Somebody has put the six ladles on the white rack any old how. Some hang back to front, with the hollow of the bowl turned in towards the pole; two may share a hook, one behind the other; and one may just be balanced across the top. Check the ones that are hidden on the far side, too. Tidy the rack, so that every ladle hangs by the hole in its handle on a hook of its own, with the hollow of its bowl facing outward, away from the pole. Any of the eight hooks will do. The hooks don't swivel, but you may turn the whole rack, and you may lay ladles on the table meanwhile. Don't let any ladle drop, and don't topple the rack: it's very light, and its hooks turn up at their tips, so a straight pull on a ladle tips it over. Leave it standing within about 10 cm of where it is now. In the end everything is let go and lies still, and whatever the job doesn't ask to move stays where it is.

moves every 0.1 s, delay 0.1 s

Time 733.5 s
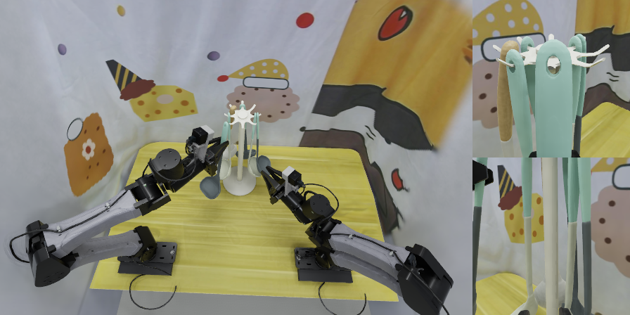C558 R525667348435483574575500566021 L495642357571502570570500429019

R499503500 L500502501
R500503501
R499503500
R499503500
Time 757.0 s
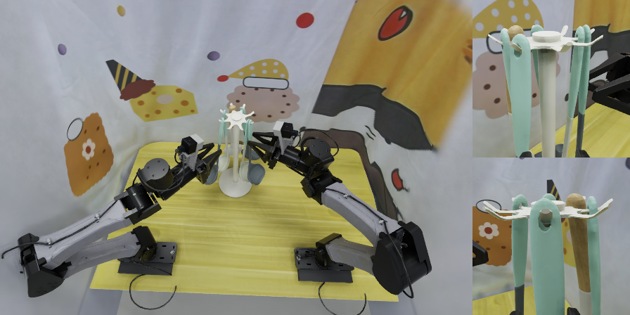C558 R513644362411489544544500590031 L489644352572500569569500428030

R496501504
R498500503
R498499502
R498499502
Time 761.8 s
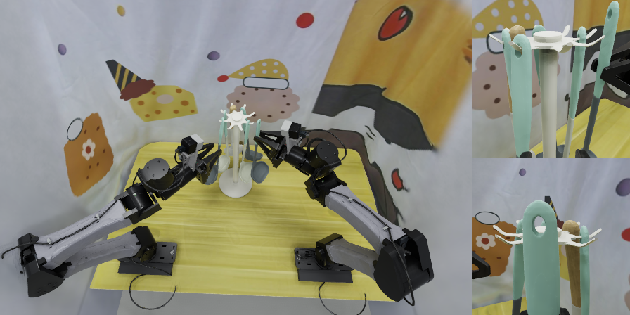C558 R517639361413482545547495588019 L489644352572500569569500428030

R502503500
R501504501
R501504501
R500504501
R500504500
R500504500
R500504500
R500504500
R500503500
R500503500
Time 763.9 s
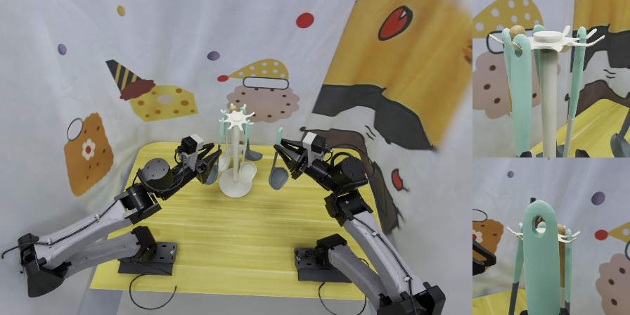C558 R532634348420484558560488579019 L489644352572500569569500428030

R505521489485515497490
R496518487485515499490
R494511489487515500490
R494506497490518500490
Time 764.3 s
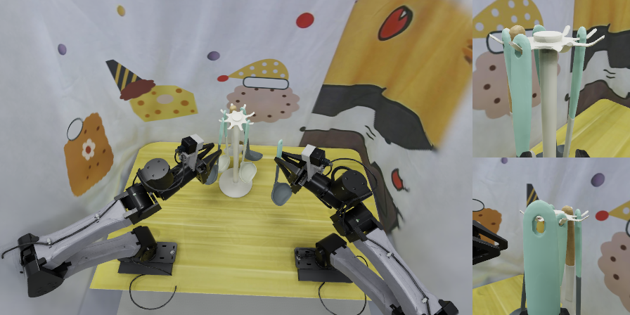C558 R529638339422491562563496578019 L489644352572500569569500428030

R495504503490520500490
R494498504492521501490
R492492505493522502490
R487488502493523504490
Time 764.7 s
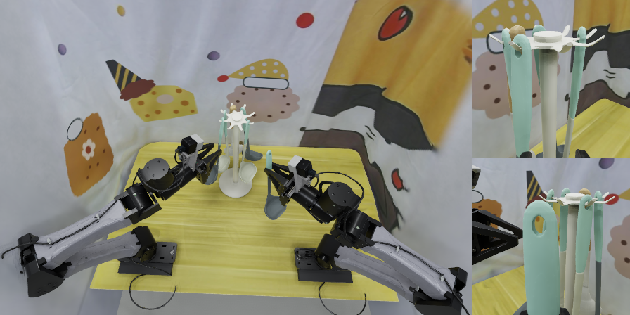C558 R522642335426498568568499574019 L489644352572500569569500428030

R484486500493524505490
R483482508495526507490
R487477517498527510490
R491474521499526512490
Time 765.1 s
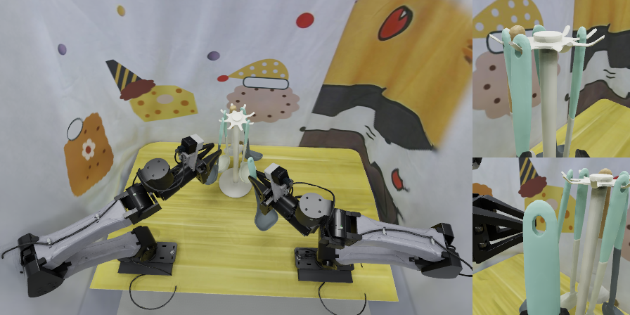C558 R511646333438507578578497562019 L489644352572500569569500428030

R495474516500521512490
R500473514500516512490
R503474515500512511490
R503479515500510509490
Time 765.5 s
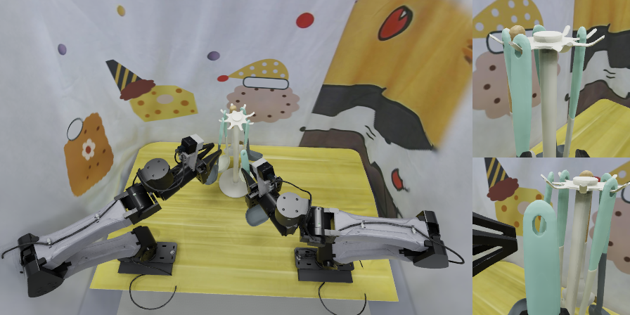C558 R508645337450506586586497550019 L489644352572500569569500428030

R501484514500508507490
R500486513500508506490
R499486513500507506490
R499485513500507506490
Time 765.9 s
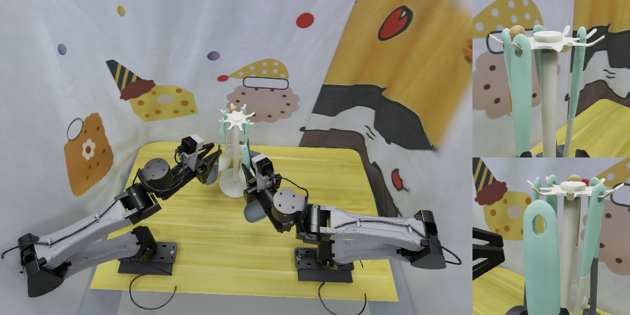C558 R509644340455506589589498545019 L489644352572500569569500428030

R500484511500506506490
R500484507500505507490
R500485505500504507490
R500486504500504507490
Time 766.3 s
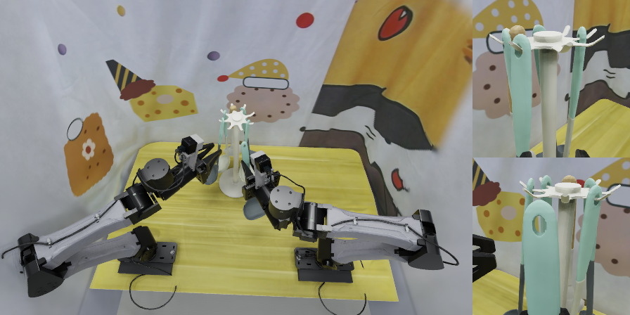C558 R509644343457506590590498543019 L489644352572500569569500428030

R500486504500503506490
R500486504500503506490
R500486504500503506490
R500486504500503506490
R500486504500503506490
R500486504500503506490
R500488503500503506490
R500493502500502504490
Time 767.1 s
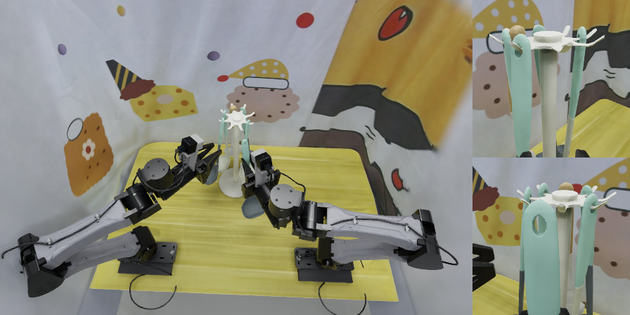C558 R508642343458504591591500542019 L489644352572500569569500428030

R500497501
hold
hold
R499499504500502500490
R498500509499503500490
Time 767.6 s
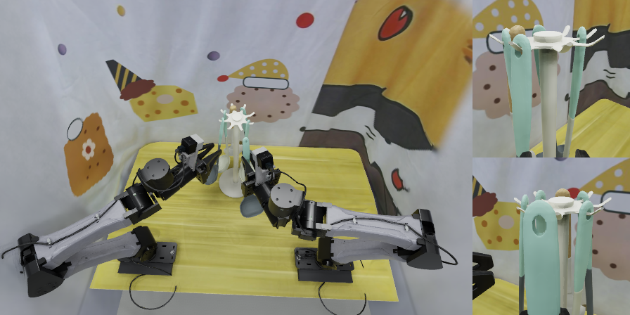C558 R509641344460504591591502540019 L489644352572500569569500428030

R498501512499504499490
R498501512499504499490
R498501508
R498502507500502499490
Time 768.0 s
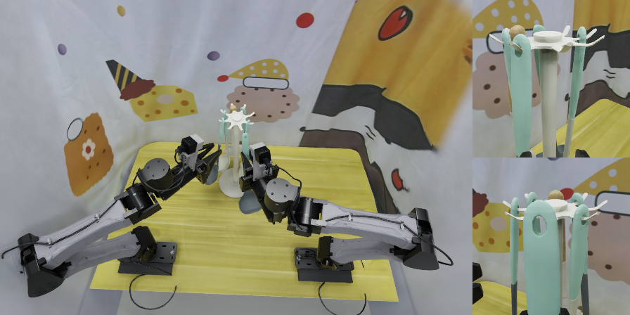C558 R508641347464504593593501536019 L489644352572500569569500428030

R498502507500502499490
R497502508500502499490
R497501508500502498490
R498500505
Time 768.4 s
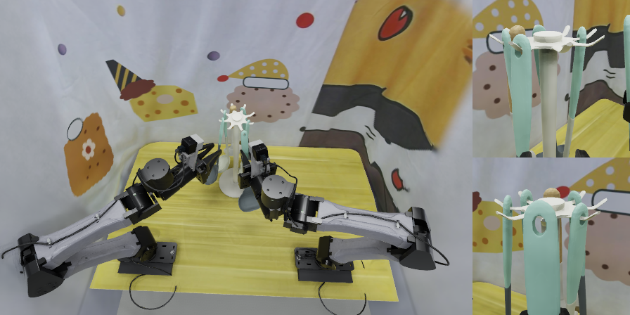C558 R508642350466505594594500534019 L489644352572500569569500428030

R499499502
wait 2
R498500502500501499490
R498500504
R497501507500502498490
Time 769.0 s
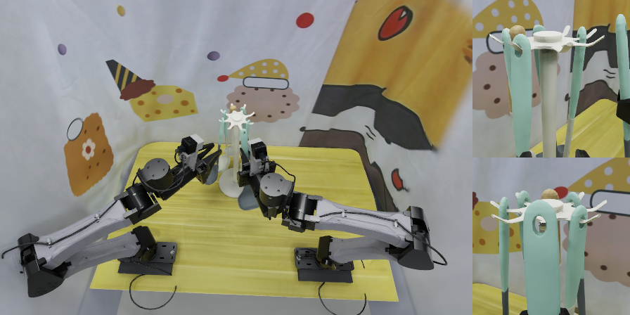C558 R508642351467505594594500533019 L489644352572500569569500428030

R498502509500503498490
R497502506
R498503505499501498490
R499504505499501498490
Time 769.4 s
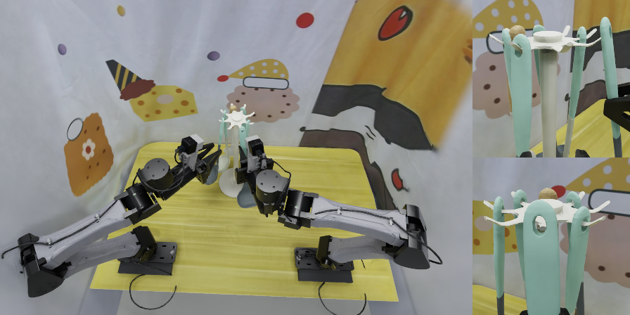C558 R507642353470506595595499531019 L489644352572500569569500428030

R499503505
R498507505499501497490
R497509504499501497490
R497508503499501497490
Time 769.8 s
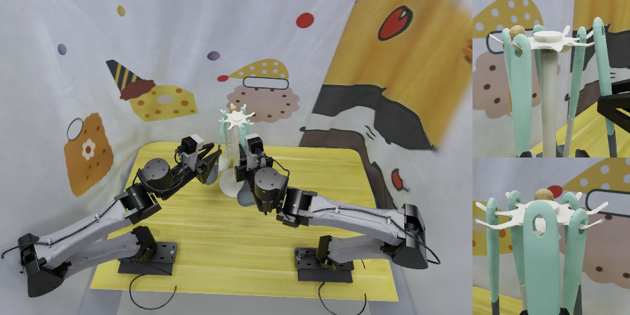C558 R507643355471507596596499529019 L489644352572500569569500428030

R498506502
R499503501
R500502500
hold
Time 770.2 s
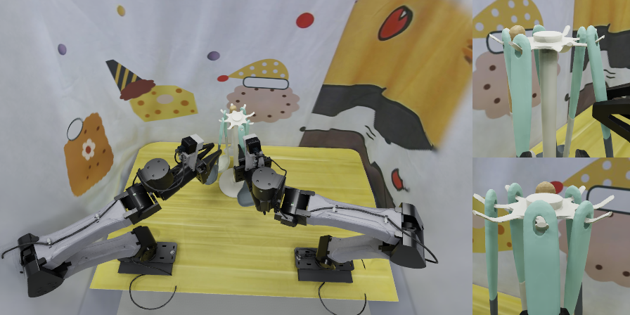C558 R507644356472508596596497528019 L489644352572500569569500428030

hold
R500502500
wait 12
R500501500500500499514
R500501500500499499512
R500501500500500500509
hold
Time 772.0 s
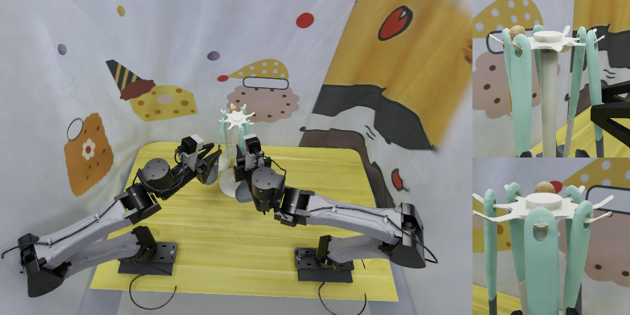C558 R507644356472508596596497528030 L489644352572500569569500428030

hold
hold
R503501490500497501500
R505501483500494501500
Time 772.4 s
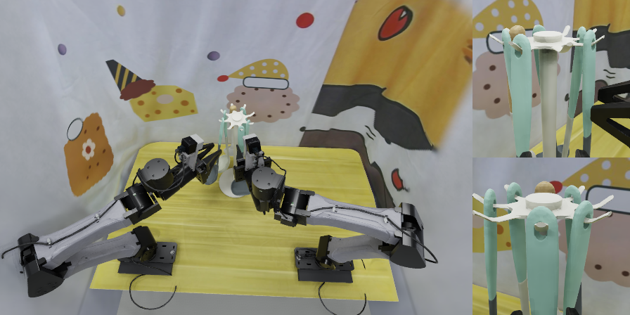C558 R507644356472508596596497528030 L489644352572500569569500428030

R508502478501493502500
R508504482500494501500
R506508484500495500500
R504509486500495499500
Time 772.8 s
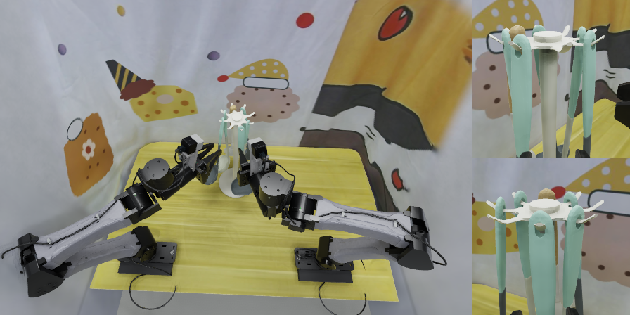C558 R508641351468505595595500532030 L489644352572500569569500428030

R504511485500495499500
R506509486500495500500
R506508487500496500500
R505508488500496500500
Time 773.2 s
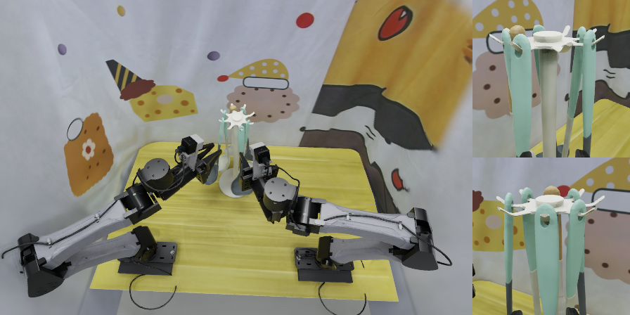C558 R509642348465505593594501535030 L489644352572500569569500428030

R504508488500496499500
R504509490500497499500
R504509493
R504510495
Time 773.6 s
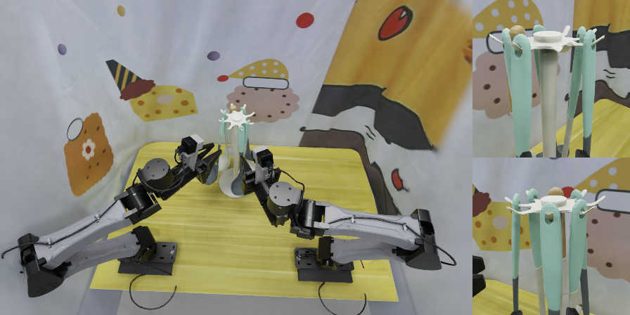C558 R509641345462504592592502538030 L489644352572500569569500428030

R503510496
R503510496
R503509496
R503509497
R503509497
R503509497
R503509497
R503509497
R502507497
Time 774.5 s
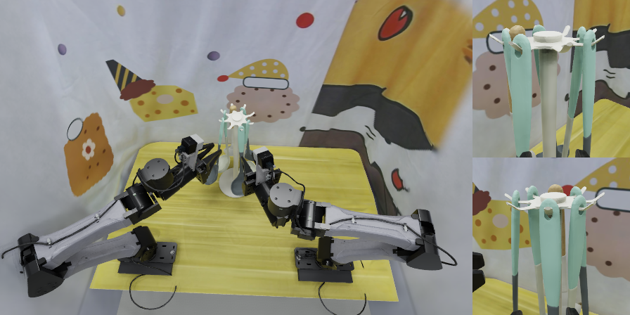C558 R510643345462504592592501538030 L489644352572500569569500428030

R500504497
R499502498
hold
hold
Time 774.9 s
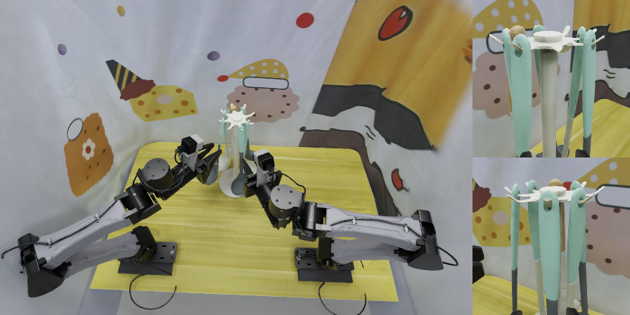C558 R510644344461505592592501539030 L489644352572500569569500428030

hold
hold
hold
hold
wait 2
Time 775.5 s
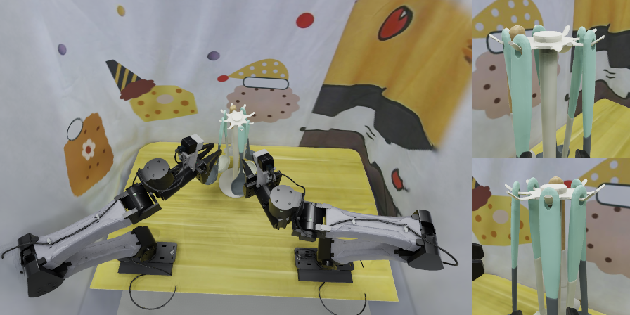C558 R510644344461505592592501539030 L489644352572500569569500428030

hold
hold
hold
hold
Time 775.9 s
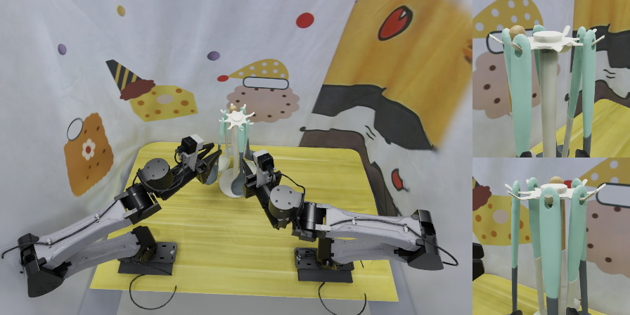C558 R510644344461505592592501539030 L489644352572500569569500428030

hold
hold
hold
hold
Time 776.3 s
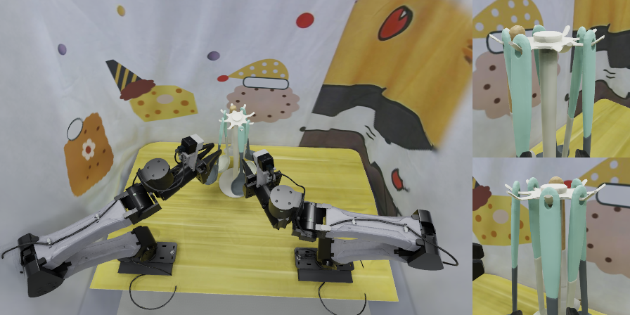C558 R510644344461505592592501539030 L489644352572500569569500428030

done
